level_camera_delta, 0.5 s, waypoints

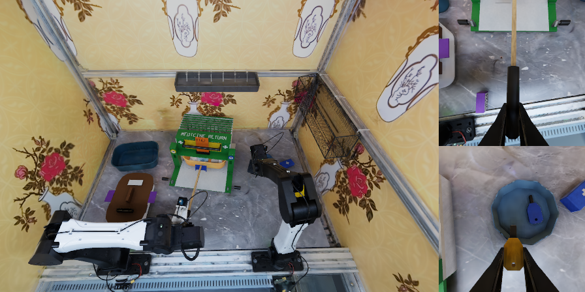R 209 840 547, 16 85 51, 95 0 -30, 29. L -128 745 226, 8 86 50, 99 0 -14, 18. Camera 895, 1 77 64, 100 -1 0

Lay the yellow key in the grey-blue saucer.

R522498562504479499471 L500500500500500500482
